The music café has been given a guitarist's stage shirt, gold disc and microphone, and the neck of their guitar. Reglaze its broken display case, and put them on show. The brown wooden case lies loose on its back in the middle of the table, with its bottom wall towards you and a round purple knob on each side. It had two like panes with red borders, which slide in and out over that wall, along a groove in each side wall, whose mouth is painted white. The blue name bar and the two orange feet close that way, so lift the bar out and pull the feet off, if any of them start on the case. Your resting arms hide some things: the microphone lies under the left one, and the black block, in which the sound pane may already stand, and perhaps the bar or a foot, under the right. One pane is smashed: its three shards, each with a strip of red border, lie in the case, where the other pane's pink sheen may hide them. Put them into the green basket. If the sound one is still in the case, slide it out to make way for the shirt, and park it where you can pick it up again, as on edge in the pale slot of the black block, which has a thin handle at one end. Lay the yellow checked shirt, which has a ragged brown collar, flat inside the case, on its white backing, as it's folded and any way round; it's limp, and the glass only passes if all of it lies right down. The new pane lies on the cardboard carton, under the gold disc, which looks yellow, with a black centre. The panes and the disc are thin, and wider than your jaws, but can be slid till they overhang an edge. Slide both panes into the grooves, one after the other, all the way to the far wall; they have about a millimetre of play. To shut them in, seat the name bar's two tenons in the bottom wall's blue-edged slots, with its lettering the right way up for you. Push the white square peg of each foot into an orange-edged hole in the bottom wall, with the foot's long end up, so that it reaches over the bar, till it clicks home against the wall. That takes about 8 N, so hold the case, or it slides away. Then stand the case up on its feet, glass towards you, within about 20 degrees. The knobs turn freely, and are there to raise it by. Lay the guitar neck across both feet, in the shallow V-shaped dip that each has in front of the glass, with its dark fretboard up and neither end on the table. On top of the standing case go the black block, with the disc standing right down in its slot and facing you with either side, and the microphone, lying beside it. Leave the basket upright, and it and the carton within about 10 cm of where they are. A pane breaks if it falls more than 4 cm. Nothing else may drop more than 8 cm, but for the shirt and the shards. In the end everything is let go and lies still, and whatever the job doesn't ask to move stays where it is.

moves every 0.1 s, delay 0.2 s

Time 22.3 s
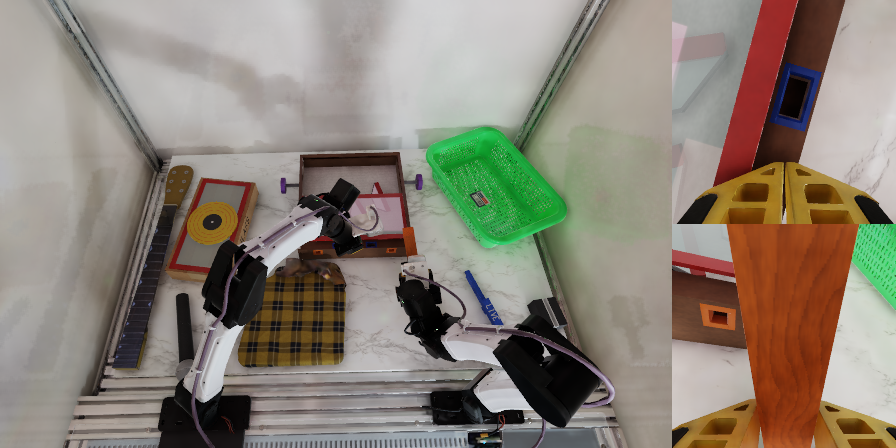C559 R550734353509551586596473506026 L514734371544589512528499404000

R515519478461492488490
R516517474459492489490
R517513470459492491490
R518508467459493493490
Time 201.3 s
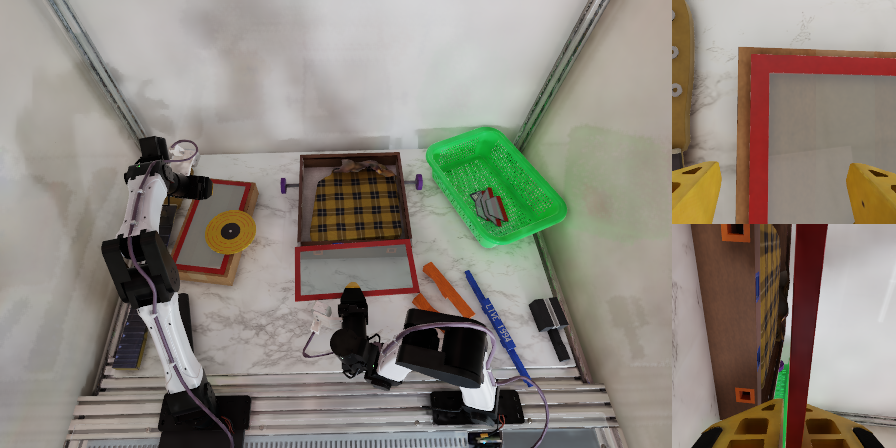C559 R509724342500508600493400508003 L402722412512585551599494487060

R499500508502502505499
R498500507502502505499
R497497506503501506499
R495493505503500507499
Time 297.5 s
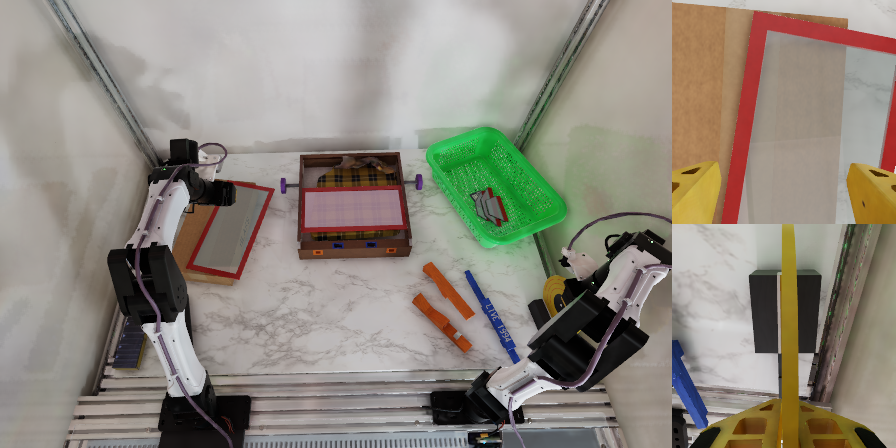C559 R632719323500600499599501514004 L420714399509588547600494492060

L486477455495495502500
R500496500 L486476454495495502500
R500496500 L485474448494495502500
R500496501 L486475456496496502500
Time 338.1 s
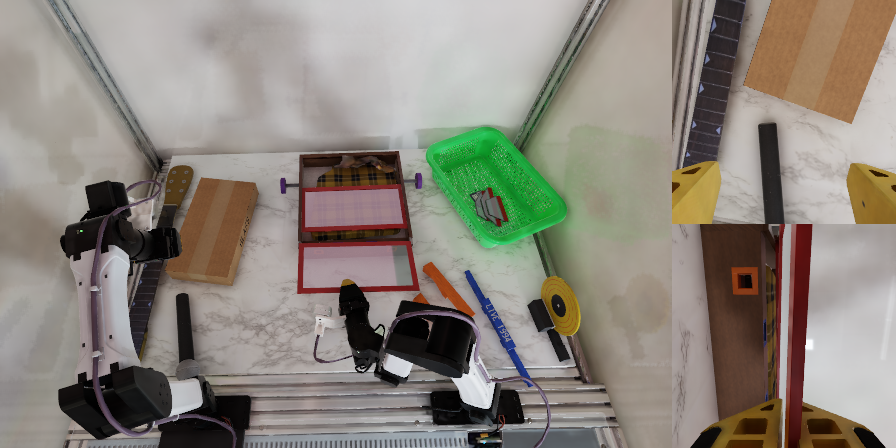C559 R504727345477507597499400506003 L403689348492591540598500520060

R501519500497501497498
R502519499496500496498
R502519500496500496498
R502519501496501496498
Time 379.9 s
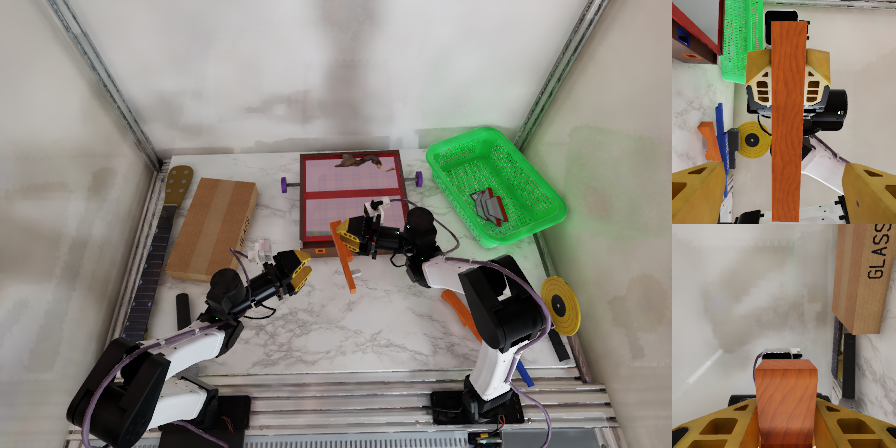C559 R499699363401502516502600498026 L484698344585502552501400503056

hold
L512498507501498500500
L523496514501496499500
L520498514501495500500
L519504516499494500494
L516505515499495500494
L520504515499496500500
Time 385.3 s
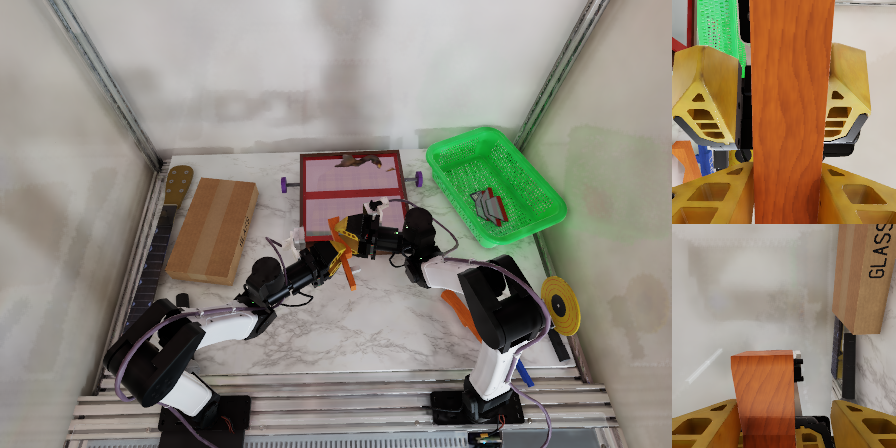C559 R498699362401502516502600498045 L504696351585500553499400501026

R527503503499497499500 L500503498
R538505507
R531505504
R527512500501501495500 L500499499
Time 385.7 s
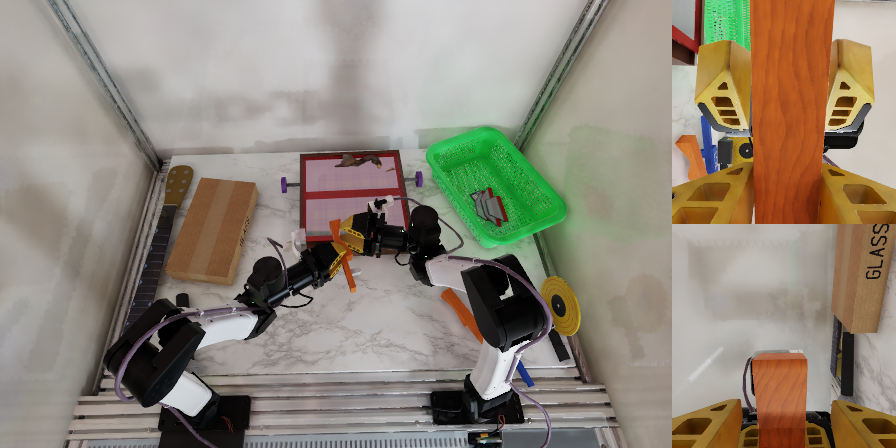C559 R505699365401503516502600498045 L504698350586502552501400503026

R524520497503503491500
R524529490507505485500 L496502497499501501490
R526529485511507480500 L491505496499501502490
R527525480515506477500 L488516493496500507490
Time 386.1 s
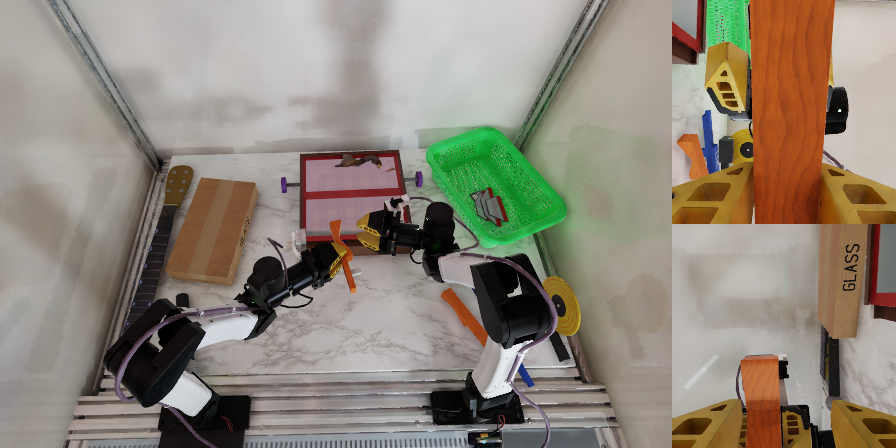C559 R513707367402510519509600496045 L504698350586503551501400503026

R528525479516505475500 L485524493494499512490
R533527478514503473500 L491529492494500519490
R537530476512502472500 L497533491495501523490
R528523479508501479500 L500527494496501519490
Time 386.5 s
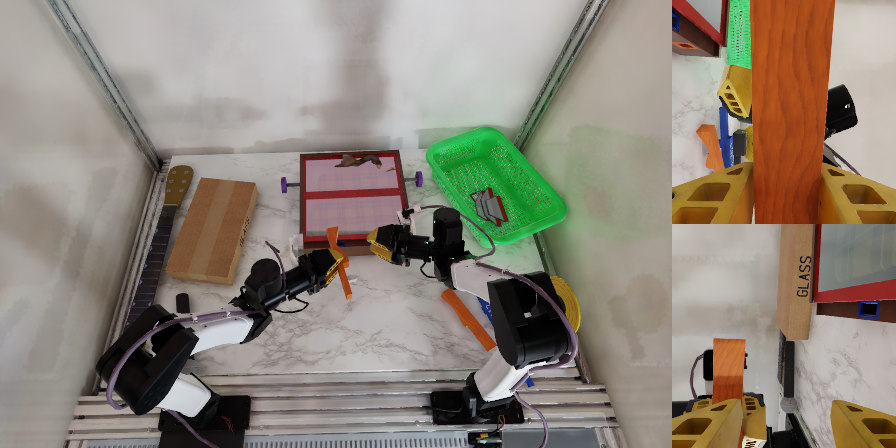C559 R521713361407527527529595507045 L501703347586513550510401508026

R530521476507500479500 L502523495497501520490
R533519474506499479500 L504516496498501521490
R531514477506499482500 L504507499500500518490
R534511475506498481500 L502507499500500518490
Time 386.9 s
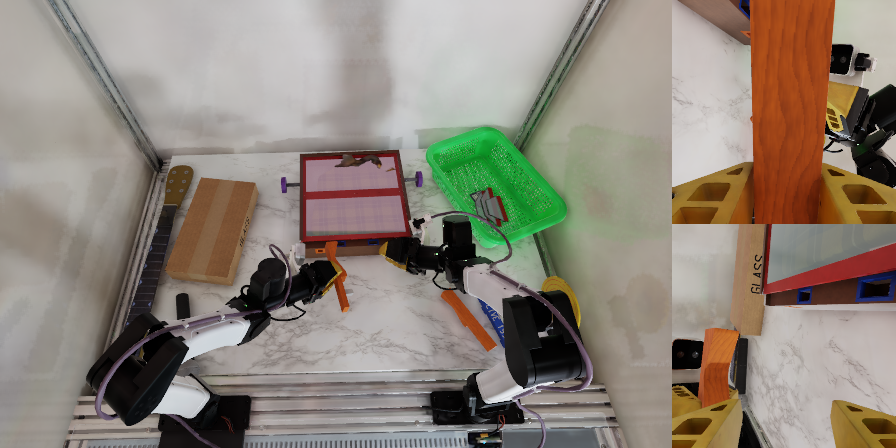C559 R530719357415543530548587513045 L502713343583534545531406514026

R536512472505496480500 L499511499499499520490
R535511472504496481500 L498510498499499520490
R537508470504496481500 L497508498500500520490
R537505469504495481500 L496506497500500521490
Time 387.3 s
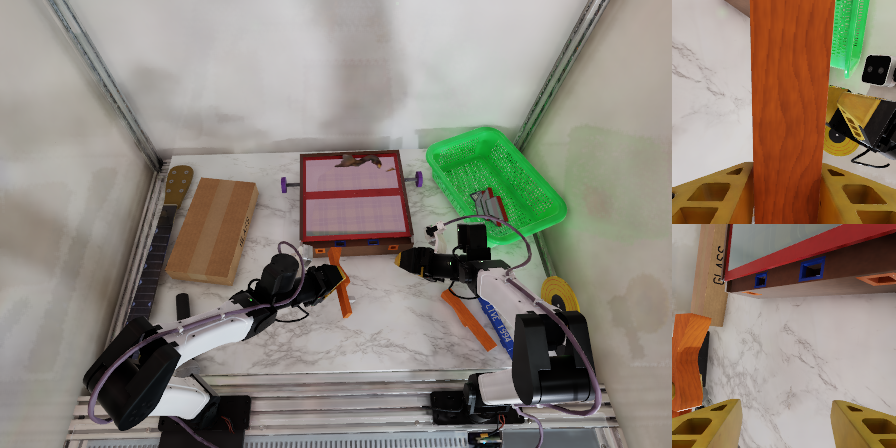C559 R540722353422554533561578517045 L503716341578547542544412515026

R537503469504495482500 L495505498500500520490
R538501469505495482500 L495504497500500520490
R538500468505494482500 L493506497499500521490
R537498469506494482500 L492507496499500521490
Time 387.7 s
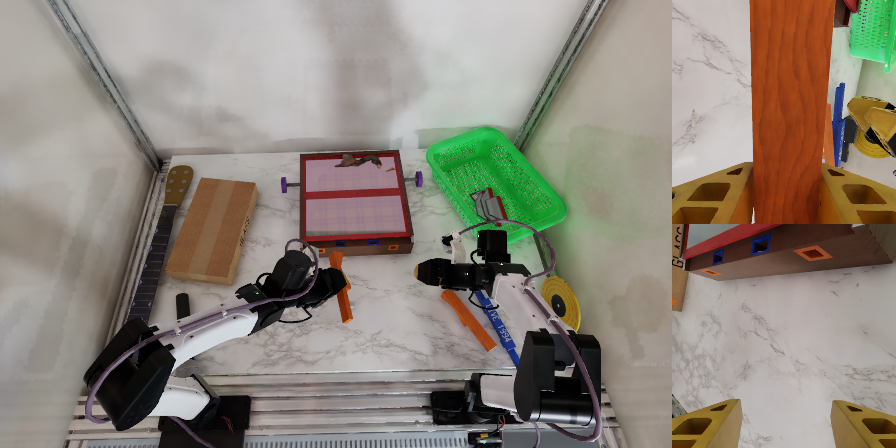C559 R552724346432565535573566520045 L503719339570560538560421515026

R537498468506493482500 L491508496499500522490
R537497468506493481500 L490512495498501523490
R536497469505493482500 L489514495497501524490
R535497467504493481500 L488516495497501525490
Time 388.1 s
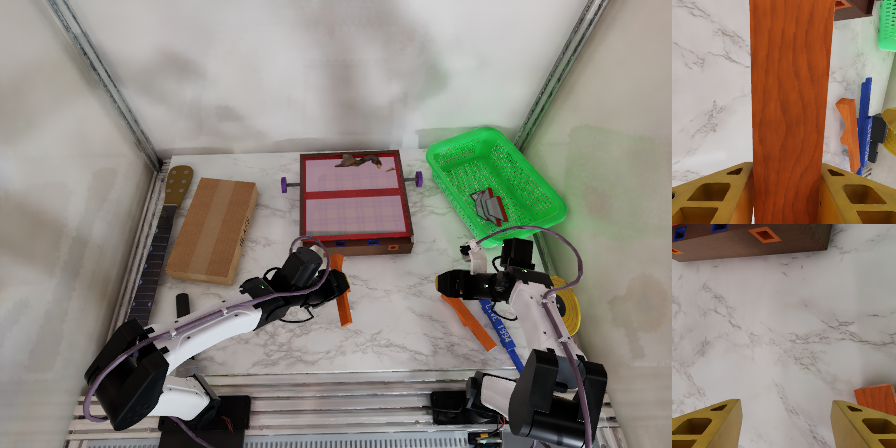C559 R565724340444573539583551524045 L503718337561571536571431514026

R535497467504493481500 L487516494497501525490
R533496468504493482500 L486515494497501524490
R532496467504493481500 L486515493497501524490
R532497466503492481500 L485515493497501525490
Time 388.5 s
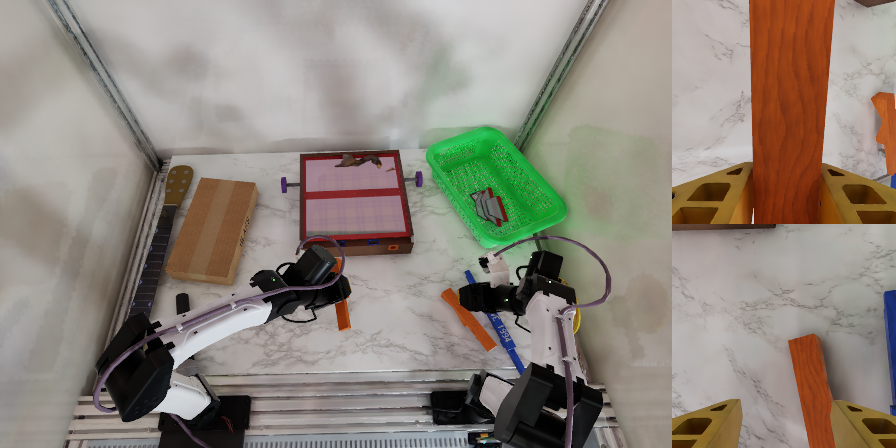C559 R578724333457580542590534527045 L502720335548582532583446513026

R528497468502492481500 L486515493497501524490
R528498468502495482495 L486517492496501526490
R528497468502497482495 L485519491496501527490
R524497471502498485500 L485518492497501525490
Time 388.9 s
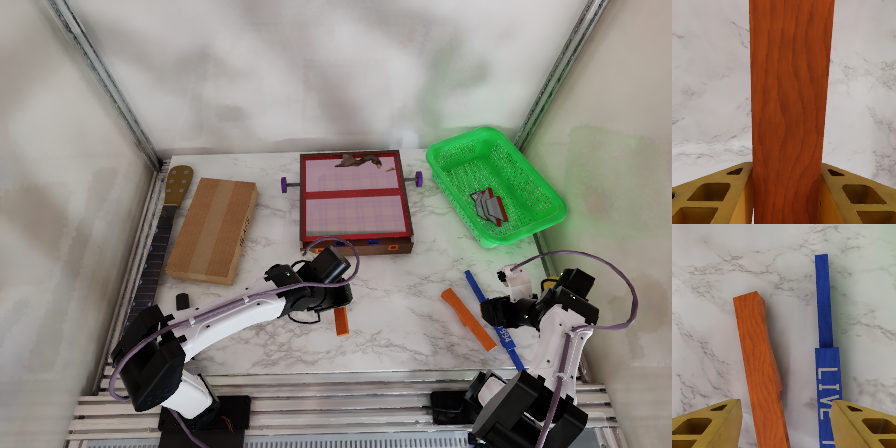C559 R592724325474585546595513530043 L501723332533591527592463512026

R509500479500496491500 L483522490497501526490
R496502486498495497500 L483524489496501529490
R491503490498495500500 L489529491497501525490
R490503491498497501500 L492530493498501521490
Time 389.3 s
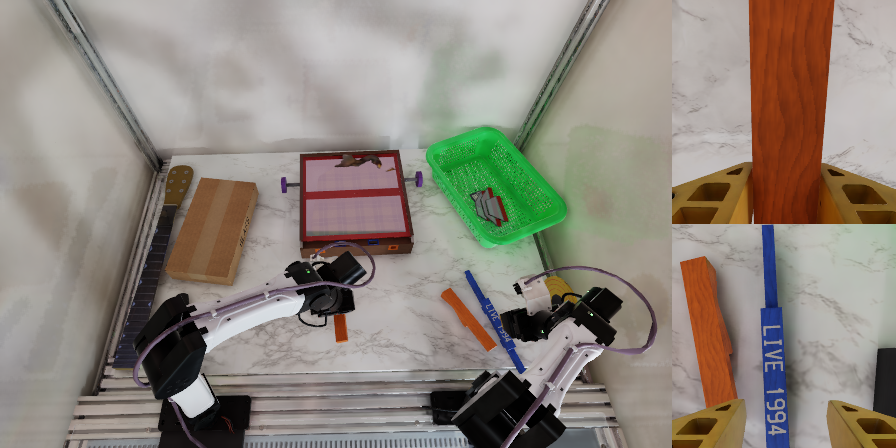C559 R601722320487586550596499528041 L501728329519596522597479510026

R490502492498498502500 L491527495500500517490
R490502492498498502500 L490521499501498513490
R491502493 L490517501501498510490
R493501494 L490515502501497509490
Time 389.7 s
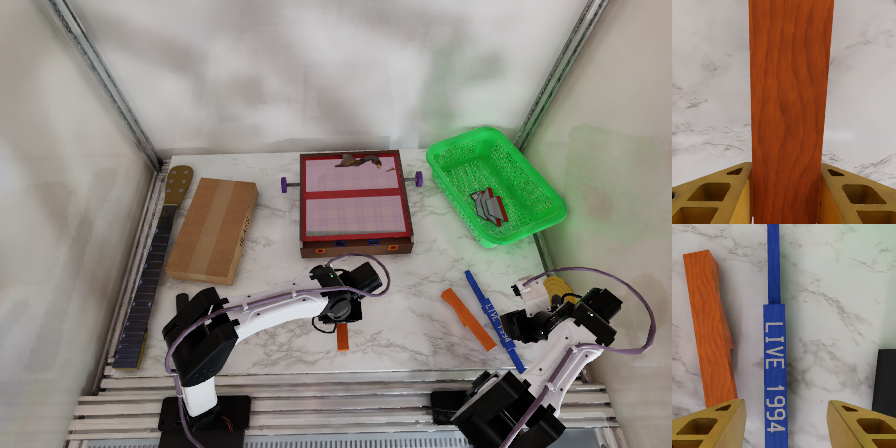C559 R600722320486586549595498530041 L502736326507598518599492506026

R496501497 L489516502501497508490
L488519501501497509490
L488519501501498508490
L487521500501498509490
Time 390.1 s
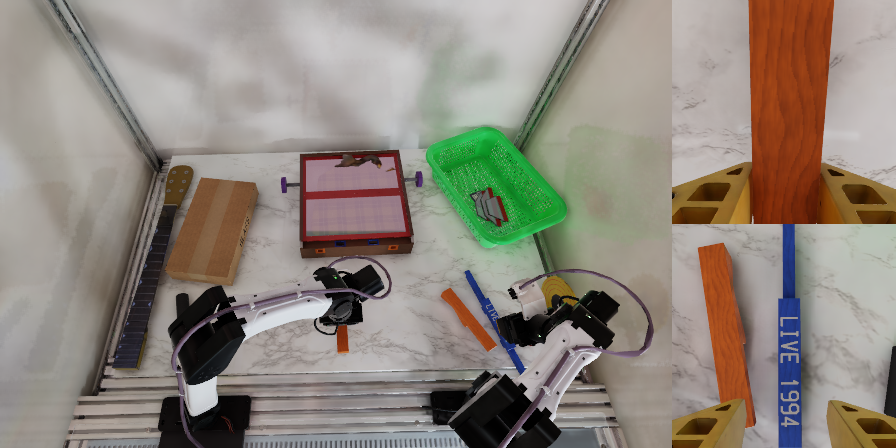C559 R598723318484587548595500532041 L502738326505598518600494506026

L487521499501498509490
L487518500501498509490
L487515500501498508490
L487513500501498508490
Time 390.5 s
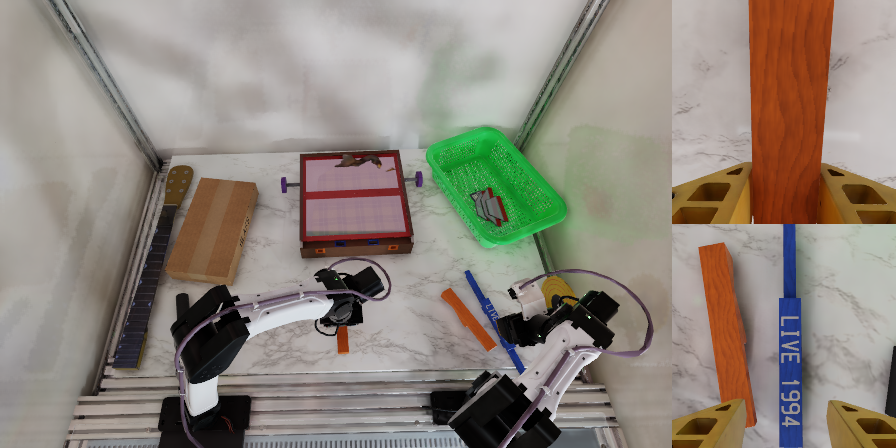C559 R598723318484587547595500532041 L502740326504598518600494506026

L487513500501498508490
L487512500501498509490
L487512500501498509490
L488510499501498508490
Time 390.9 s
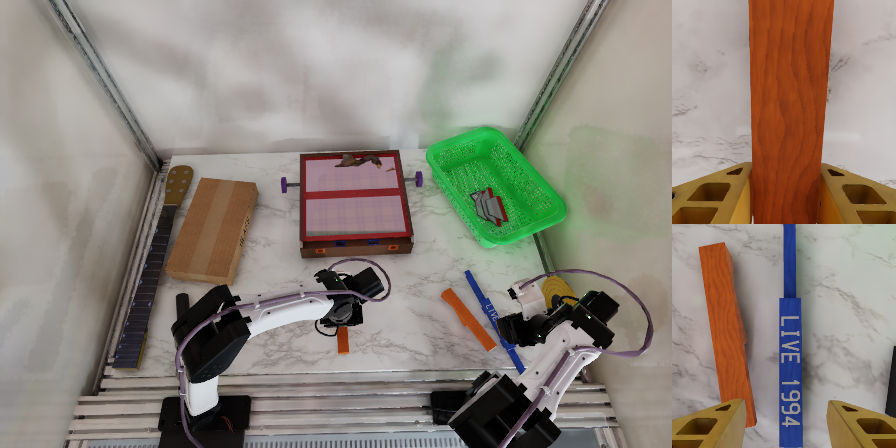C559 R598723318484587547595500532041 L502741326504598518600495506026

L491506499501498505490
L493502498500499504490
L495501498
L496500498
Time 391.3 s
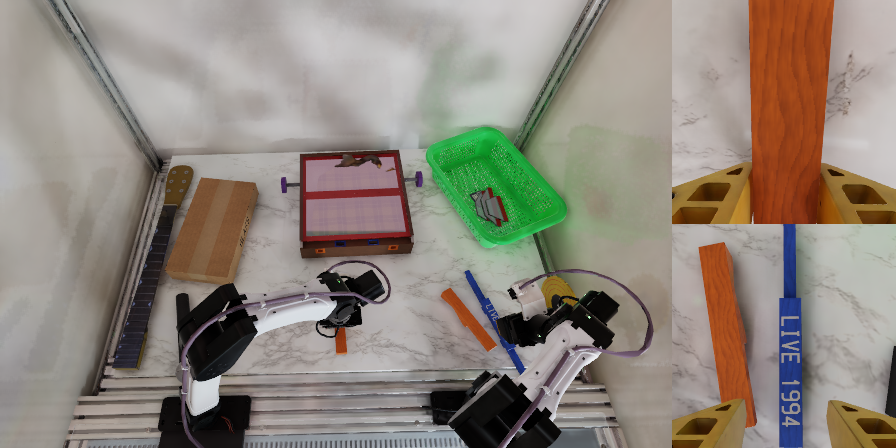C559 R598723318484587547595500532041 L500744327500598520600499508026

L497500498
hold
hold
hold
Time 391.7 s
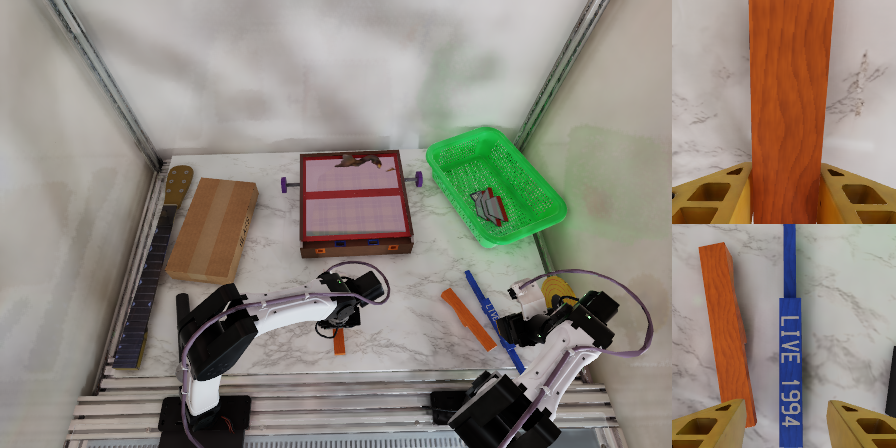C559 R598723318484587547595500532041 L499744326497598519600501508026

L502499500
L502499500
L502499500
L502499501
L502499501
L502499501
L502499501
L502499501
L502499501
L502499501
R505508507501501498500 L503501501
R511517515503502495500 L504504501501500498490
R510525518503501495500 L502505501
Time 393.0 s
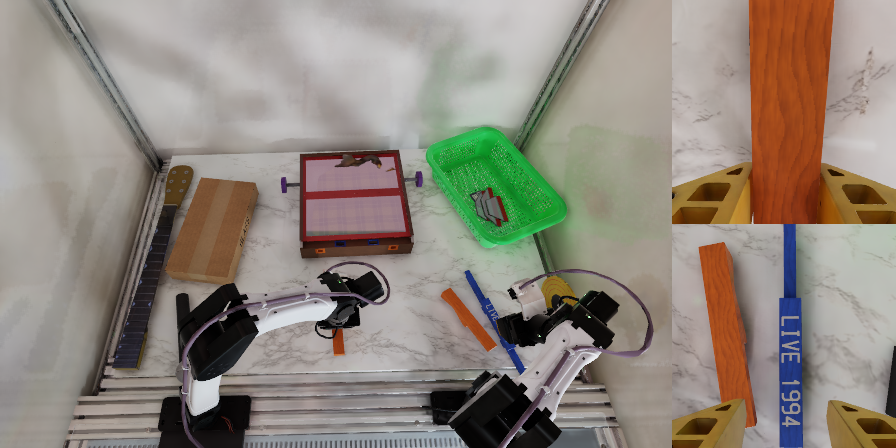C559 R598723318484587547595500531041 L499744326497598519600502508026

R509526519504500495500 L501504500500500499490
R509523518504500495500 L501504500
R508522516504500495500 L501504500
R504522510502500497500 L501504500500500499515
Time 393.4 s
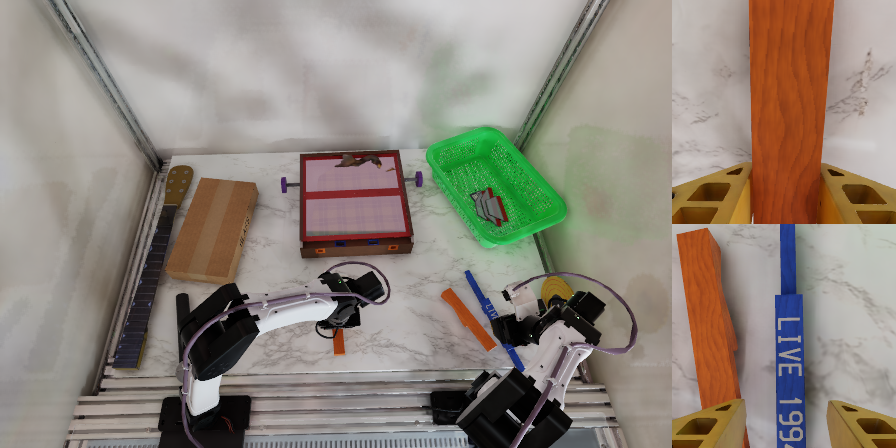C559 R598732320484587547595501531041 L499744326497598519600502508026

R500522504500500499500 L501503500500500499515
R501513503 L498503498499500500519
R503505505502499497500 L494504496498500502508
R504500506502499497500 L490489493497500504500
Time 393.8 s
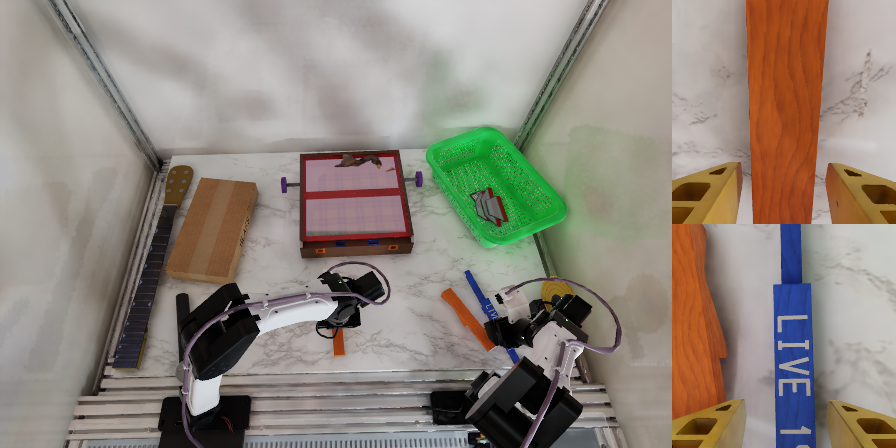C559 R597741321482587546595504530041 L499745326497598519600502508043

R503500504502499497500 L488474492496500505500
R503499504 L488474492496500505500
R502499504 L494462497498502501500
R502498503 L497454499499504498500
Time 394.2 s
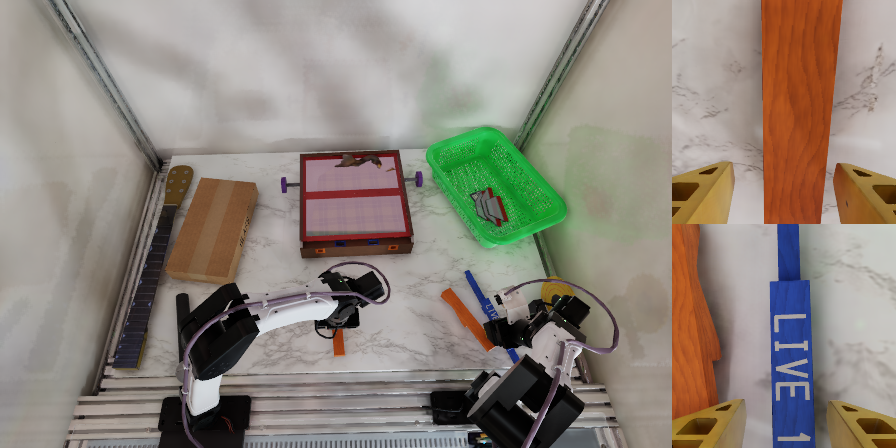C559 R597741321483587546595502530041 L498742326493598517600505508047

R502499502 L499452500500504497500
R502499501 L495451511501509492500
L488456520502513490500
L485465521501514491500
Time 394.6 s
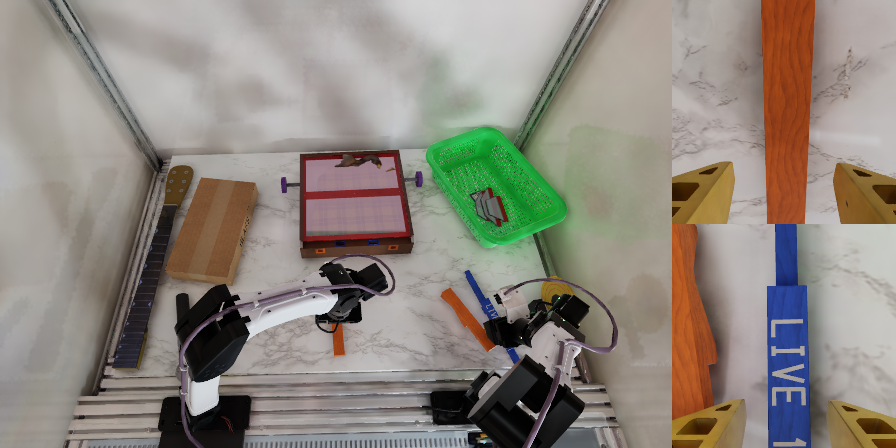C559 R597741322484587547595501531041 L500733327497598519600503505047

L479469524503516492500
L478473523504519492500
L477475522504520492500
L476473525506521492500
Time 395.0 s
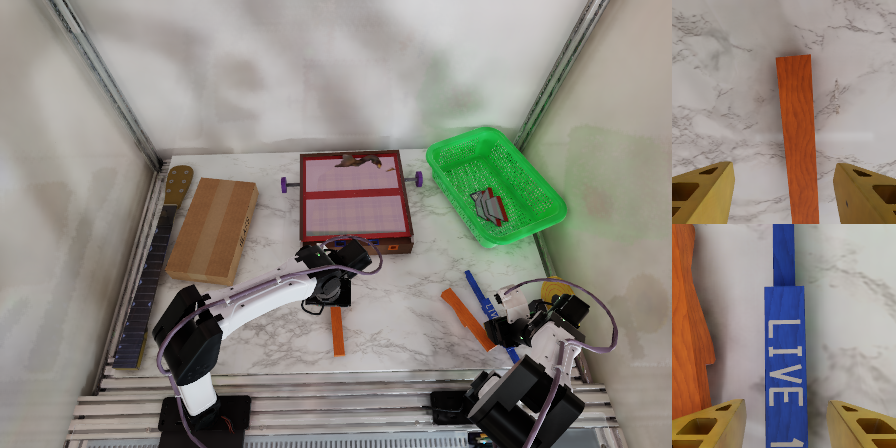C559 R598741322485587547595500531041 L493725335504598520600497493047

L476472525507522492500
L478474522507522492500
L476473522508523493500
L475473521509524493500
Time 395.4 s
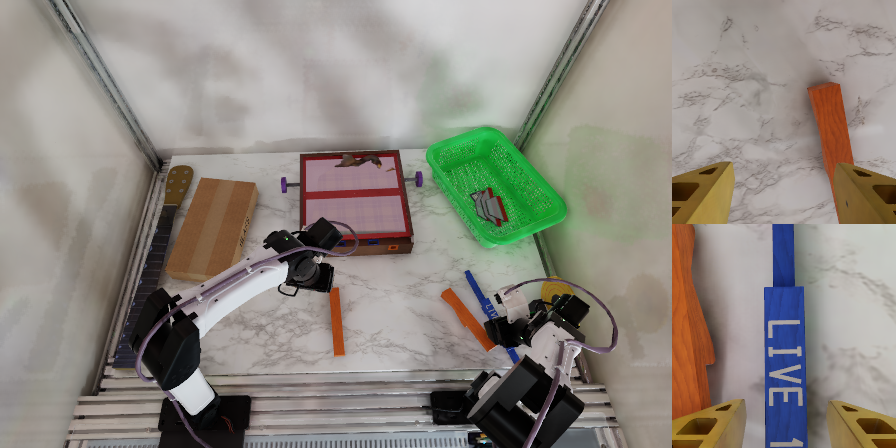C559 R598741322485587547595500531041 L484720342510597522598494480047

L477474518509522493500
L475474517510523493500
L474474517510525494500
L479477513509523494500
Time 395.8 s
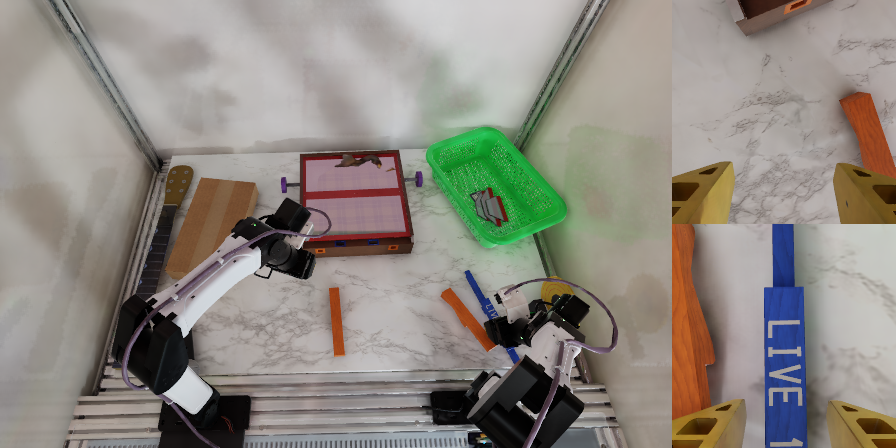C559 R598741322485587547595500531041 L473715350517595525592493462047

L476478512510525494500
L475476511511527493500
L481477508510523493500
L479478505511524493500
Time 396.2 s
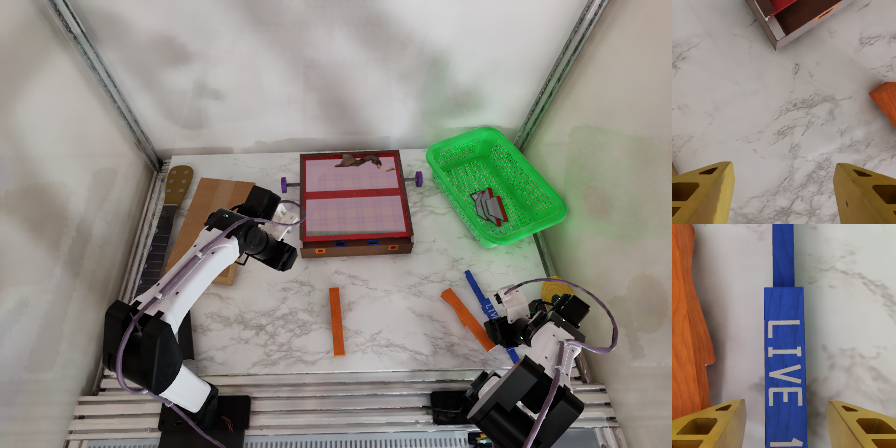C559 R598741322485587547595500531041 L463712356524594525584493446047

L478480502511527492500
L485481499510523492500
L482484497510521492495
L487486493510522491495
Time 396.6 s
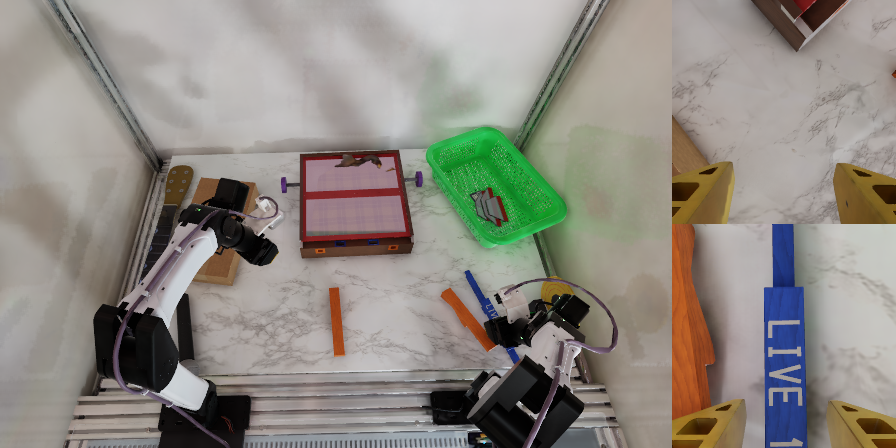C559 R598741322485587547595500531041 L454711359530592526574495433047

L488488491509521491500
L487490490508517491500
L492491489507515492500
L496492488506513492500
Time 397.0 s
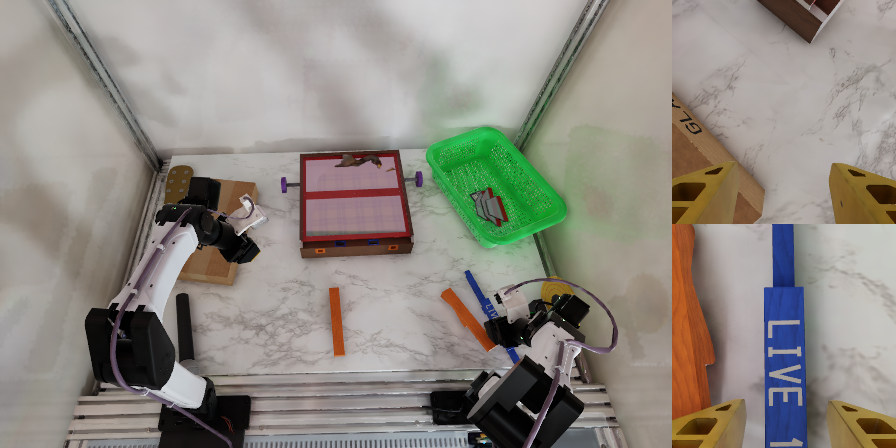C559 R598741322485587547595500531041 L446710360538588527562497422043

L498491490505510493500
L498491490505509493500
L499491490504508493500
L498492490504507493500
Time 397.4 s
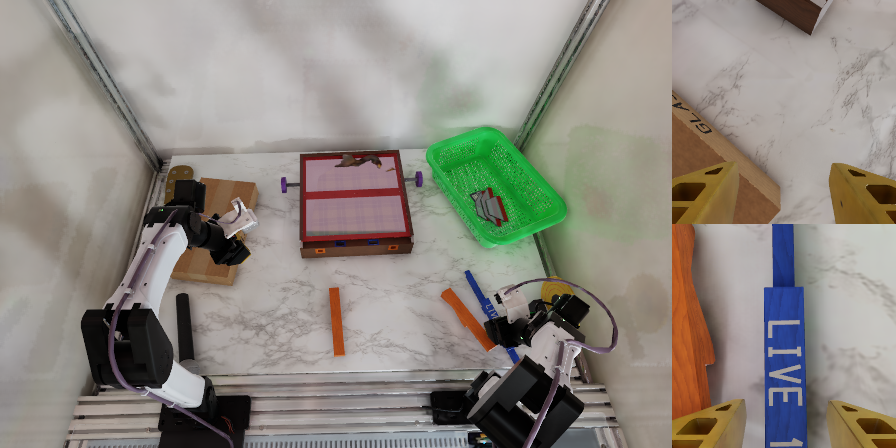C559 R598741322485587547595500531041 L443711360542586527555499417043

L498493490503506493500
L501493490503505493500
L504492491502504494500
L506491491502503494500
